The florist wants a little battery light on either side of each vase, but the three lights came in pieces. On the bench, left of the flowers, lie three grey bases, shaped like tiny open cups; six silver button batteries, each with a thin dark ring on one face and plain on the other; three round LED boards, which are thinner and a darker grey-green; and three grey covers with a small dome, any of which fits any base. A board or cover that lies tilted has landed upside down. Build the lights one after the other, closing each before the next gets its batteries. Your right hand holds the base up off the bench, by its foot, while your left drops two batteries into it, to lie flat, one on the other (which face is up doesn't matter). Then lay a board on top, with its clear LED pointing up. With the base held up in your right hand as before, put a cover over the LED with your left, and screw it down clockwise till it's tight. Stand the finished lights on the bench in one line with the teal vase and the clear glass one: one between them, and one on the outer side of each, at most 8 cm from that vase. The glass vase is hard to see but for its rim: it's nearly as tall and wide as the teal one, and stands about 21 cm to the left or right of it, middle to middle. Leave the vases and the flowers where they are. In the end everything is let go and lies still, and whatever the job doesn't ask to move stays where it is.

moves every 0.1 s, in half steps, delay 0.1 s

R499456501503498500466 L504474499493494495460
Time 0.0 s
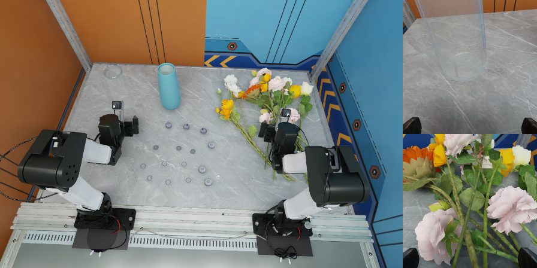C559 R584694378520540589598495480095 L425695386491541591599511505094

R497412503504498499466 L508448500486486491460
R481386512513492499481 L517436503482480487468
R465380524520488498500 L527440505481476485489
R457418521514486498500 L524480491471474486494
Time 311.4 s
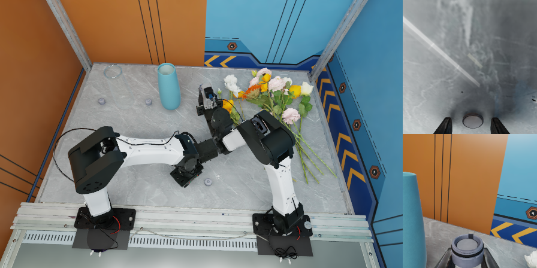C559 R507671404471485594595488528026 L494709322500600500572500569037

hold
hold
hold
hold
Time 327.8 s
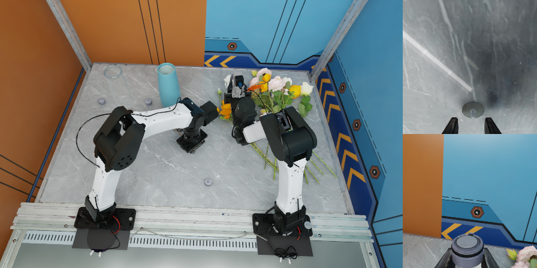C559 R539665413494484599599489504026 L497707353500600499572501569026

L503512503
L501506504
L501500504
hold
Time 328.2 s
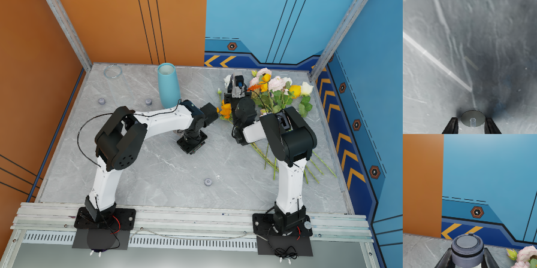C559 R539665413494484599599489504026 L498708353500600500572500569026

hold
hold
L501500501500502500474
L501500501500502500474
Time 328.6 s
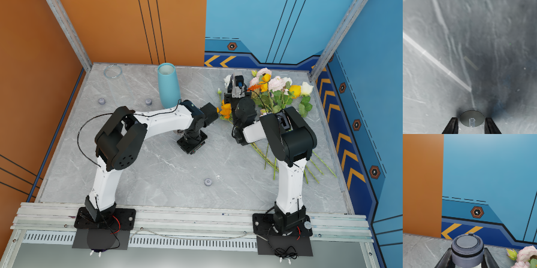C559 R539665413494484599599489504026 L498708353500600500572500569009

L501500501500502500491
hold
hold
hold
hold
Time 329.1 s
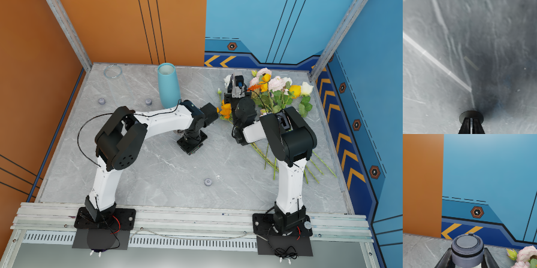C559 R539665413494484599599489504026 L498709353500600500572500569003

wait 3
R473502492500496500490 L494468503
R448502485500490500490 L490440504500498497497
R427502477500484500490 L484412504
R434502482501486499490 L484418501
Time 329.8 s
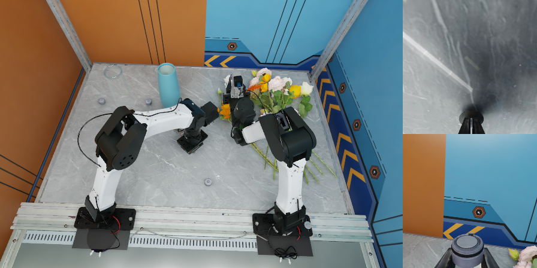C559 R532665411490485598599489509026 L497704353499600499573501568003

R434508482501486499490 L466410502502500493497
R431514485501486499490 L448406502502500490497
R419518483501482499490 L435402503500500489497
R431512485503486500490 L446420498499500490497
